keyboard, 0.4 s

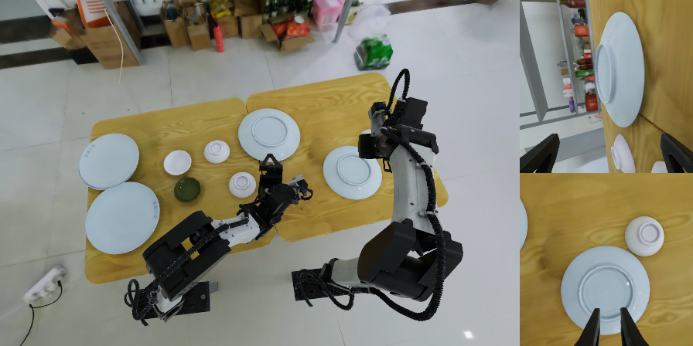R 321 644 347, 7 89 45, 100 -7 0, 20. L 31 728 316, 1 32 95, -3 95 -32, 94. Camera 802, 0 93 38, 100 0 0

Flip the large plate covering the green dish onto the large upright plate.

R> x1 L> d3 f22 w22
